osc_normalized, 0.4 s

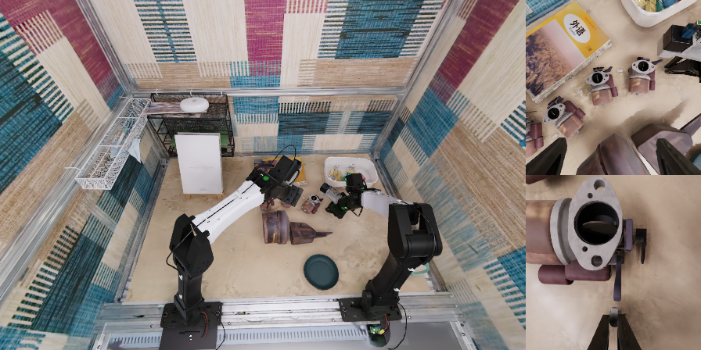R 382 -241 29, 32 37 -88, 74 -68 -2, 6. L 362 -44 206, 47 -36 -81, -60 -80 0, 79. Camera -111 54 895, 63 -1 -78, -3 -100 -1

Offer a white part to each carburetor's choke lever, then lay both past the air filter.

[0.014, 0.009, -0.024, 0.000, -0.006, 0.000, 1.00, -0.121, 0.669, 0.063, -0.040, -0.051, 0.210, -0.78]
